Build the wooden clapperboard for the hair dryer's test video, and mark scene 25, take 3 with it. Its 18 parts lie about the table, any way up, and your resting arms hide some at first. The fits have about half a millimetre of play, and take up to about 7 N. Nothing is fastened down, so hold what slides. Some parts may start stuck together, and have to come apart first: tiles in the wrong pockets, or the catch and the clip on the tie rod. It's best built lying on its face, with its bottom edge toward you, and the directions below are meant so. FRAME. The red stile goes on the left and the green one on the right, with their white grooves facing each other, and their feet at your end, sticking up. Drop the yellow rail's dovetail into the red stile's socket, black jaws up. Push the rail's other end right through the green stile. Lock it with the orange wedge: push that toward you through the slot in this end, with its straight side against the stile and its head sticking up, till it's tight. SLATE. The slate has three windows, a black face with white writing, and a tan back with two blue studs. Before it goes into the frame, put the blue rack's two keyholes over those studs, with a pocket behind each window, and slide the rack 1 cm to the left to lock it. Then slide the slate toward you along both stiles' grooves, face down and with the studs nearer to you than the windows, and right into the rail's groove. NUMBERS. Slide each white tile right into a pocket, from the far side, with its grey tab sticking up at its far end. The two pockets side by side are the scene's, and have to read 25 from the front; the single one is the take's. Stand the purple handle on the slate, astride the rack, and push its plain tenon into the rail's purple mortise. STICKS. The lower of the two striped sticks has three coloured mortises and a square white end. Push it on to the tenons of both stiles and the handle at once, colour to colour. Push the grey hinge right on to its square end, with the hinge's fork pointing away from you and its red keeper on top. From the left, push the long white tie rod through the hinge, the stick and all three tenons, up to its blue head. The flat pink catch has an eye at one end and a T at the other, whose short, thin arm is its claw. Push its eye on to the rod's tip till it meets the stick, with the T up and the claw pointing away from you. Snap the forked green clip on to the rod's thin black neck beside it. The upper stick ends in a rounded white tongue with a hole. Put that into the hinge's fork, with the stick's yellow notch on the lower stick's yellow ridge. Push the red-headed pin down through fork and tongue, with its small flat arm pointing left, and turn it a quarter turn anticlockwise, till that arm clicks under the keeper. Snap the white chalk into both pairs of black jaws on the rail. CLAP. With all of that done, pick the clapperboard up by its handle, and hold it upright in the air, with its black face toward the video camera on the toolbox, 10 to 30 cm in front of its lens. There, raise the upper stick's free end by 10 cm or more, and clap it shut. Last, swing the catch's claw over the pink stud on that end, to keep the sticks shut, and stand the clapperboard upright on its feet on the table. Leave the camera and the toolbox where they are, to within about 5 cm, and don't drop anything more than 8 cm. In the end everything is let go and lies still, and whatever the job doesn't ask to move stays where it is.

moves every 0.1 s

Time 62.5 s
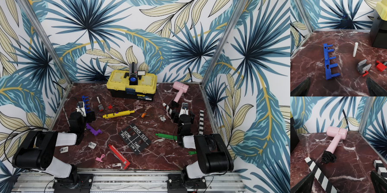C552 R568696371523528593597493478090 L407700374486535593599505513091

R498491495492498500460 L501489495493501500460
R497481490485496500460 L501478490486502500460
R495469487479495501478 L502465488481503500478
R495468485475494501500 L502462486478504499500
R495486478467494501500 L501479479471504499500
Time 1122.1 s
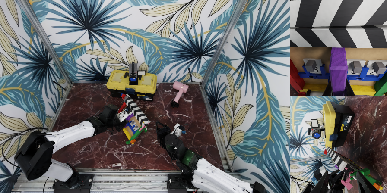C552 R522678334466532588515595472043 L479697352552571547559509420016

R501503500
hold
hold
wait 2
L499495500501499500490
L499489501501498499490
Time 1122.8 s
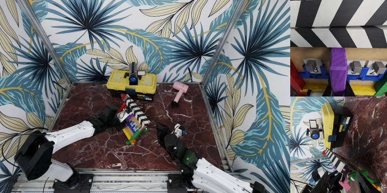C552 R523679334467533588516594471043 L479696352552571547559509420016

L497487505503495497490
L496486508505492496490
L494490512507489495490
L493493515509486494490
R498499501 L491496517511483493490
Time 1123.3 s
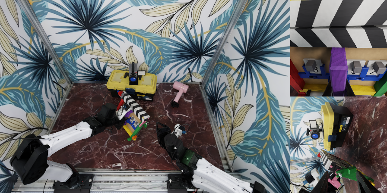C552 R523679334467533588516594471043 L478690355552565556567509426016

R497499502 L490499517512481492490
R495500504502500501460 L490499519514480491490
R494500506503501502460 L489496522516479490490
R492500508504502502477 L489492525517477488490
R491503510504503502500 L488491527518475487490
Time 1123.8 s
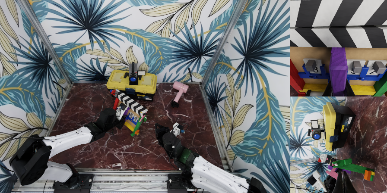C552 R521678337468530590514595473000 L476689359545552573581510442016

R489505511505503502500 L488493528518475487490
R487506511506503503500 L487499527517475488490
R486505512507504503500 L485502525516475489490
R486502513508504504500 L484501522516475489490
R485500515509504505500 L484499520516476489490
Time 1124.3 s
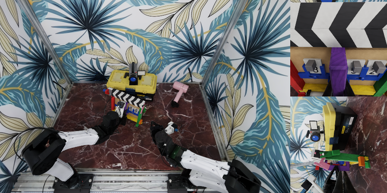C552 R515683343473527592513596476000 L475688368532533589593507464016

R485499515510504505500 L483498518515477489490
R484497515510504506500 L483499515514479491490
R483496515510504506500 L483500512512481492490
R483493516511505506500 L485502509510485494490
R482490517512505507500 L487503506508488495490
